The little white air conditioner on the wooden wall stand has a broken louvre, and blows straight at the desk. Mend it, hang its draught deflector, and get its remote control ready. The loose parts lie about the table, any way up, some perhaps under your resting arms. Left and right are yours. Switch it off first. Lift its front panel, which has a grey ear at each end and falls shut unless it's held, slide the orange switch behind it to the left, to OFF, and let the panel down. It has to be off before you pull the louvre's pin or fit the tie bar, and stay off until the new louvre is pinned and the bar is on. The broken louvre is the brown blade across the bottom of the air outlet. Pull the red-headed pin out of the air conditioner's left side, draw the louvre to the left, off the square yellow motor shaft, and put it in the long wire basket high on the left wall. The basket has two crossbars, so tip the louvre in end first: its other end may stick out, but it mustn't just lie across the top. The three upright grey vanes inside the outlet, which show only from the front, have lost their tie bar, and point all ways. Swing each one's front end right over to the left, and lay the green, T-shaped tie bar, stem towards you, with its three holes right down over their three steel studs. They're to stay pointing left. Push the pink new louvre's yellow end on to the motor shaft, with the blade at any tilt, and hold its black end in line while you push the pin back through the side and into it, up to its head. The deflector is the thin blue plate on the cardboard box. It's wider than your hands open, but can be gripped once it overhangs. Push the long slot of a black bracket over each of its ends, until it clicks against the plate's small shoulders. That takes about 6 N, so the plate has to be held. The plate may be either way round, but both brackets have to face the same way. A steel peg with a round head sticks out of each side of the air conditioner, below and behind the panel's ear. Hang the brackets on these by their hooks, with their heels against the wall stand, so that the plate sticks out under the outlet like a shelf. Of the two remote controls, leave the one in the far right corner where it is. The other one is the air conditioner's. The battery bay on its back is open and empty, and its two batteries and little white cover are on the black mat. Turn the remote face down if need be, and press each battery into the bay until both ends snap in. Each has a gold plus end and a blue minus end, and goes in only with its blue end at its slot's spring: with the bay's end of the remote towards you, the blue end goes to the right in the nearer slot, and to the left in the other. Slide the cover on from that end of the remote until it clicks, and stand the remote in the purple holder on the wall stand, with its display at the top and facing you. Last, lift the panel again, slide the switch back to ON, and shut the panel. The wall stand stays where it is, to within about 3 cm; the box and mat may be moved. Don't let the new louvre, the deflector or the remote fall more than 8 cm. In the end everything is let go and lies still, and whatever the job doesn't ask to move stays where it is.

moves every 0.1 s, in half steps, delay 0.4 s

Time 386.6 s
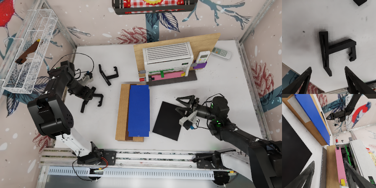C567 R526683309408518534494405532069 L402702331504600498590495457079

R431518498534460502500 L479490502503496508500
R452512496526472502500 L479490502503496508500
R456508497520480502500 L479490502503496508500
R459504500516486501500 L479490502503496508500
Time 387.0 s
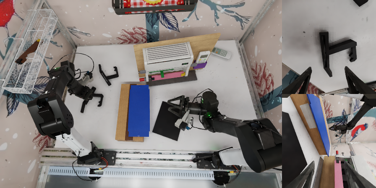C567 R516687309402516515486402514069 L402702331504600498590496457079

R460506501511488503500 L479490502503496508500
R466508504506494500500 L479490502503496508500
R470506505 L483490503503496508500
R472504506500498500500 L489490503503498506500
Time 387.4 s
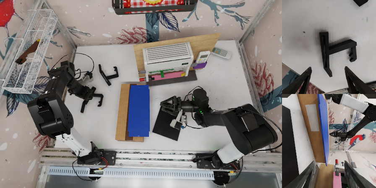C567 R508689308401514505486401502069 L402702331504600498590496457079

R473504508 L492490503503498506500
R476506511 L494490503
R479504508 L494490503
R487508505 L494488506504500504500
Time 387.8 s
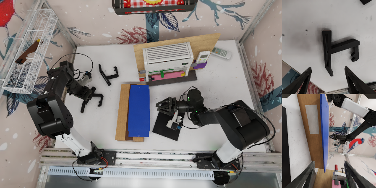C567 R504690308401513502487401498069 L400702331503600498591497459079

R496514502493502496500 L497486509504502504500
R499514501493502496500 L497486509504502504500
R499514499493500496500 L497486509504502504500
R499512499491500497500 L497486509504502504500
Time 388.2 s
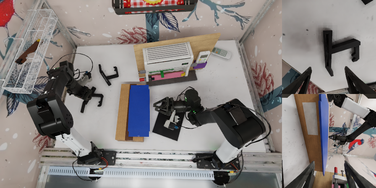C567 R501690308401513502487401497069 L400702331502600498591497459079

R499512499491500497500 L497486509504502504500
R499514499491500497500 L497486509504502504500
R499514499493500496500 L497488509
R499514499493500496500 L497488506
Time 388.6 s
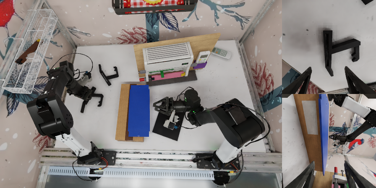C567 R501690308401513503487401497069 L400702331502600498591497459079

R499514499493500496500 L499490504
R498514496493500496500 L499490504
R498514496493500496500 L499490504
R498514496491500497500 L500490506
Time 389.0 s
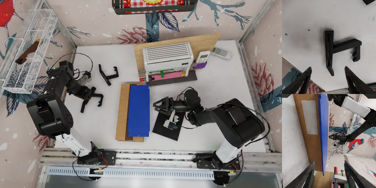C567 R501690308401513503487401497069 L399702332501600498591498459079

R498514496491498497500 L502490504
R498514496491498497500 L502490504
R498516496491498497500 L499490504
R498514496493498496500 L499490504
R498514496493498496500 L499490504
R498512496493498496500 L500492503
R498514496493498496500 L500492503
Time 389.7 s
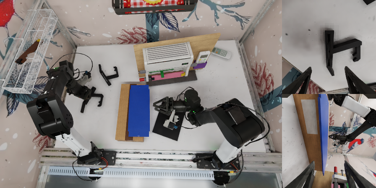C567 R501690309401513503487401497069 L399702332501600498591499459079

R477518495489498495477 L503502503504502501466
R456522494487496493477 L507512504506502500466
R443522496489496495487 L510526501504502501482
R444516504493498496500 L513536495
R458512510494502497500 L511538494
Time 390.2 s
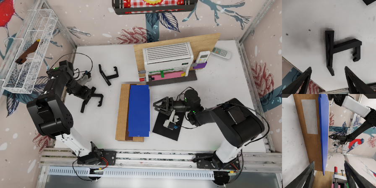C567 R501690308401513503487401497059 L399702332501600499591499459064

R464506512 L507536498
R468502511497504500500 L504536498499498499500
R471502511 L506536497
R475502509 L506536494
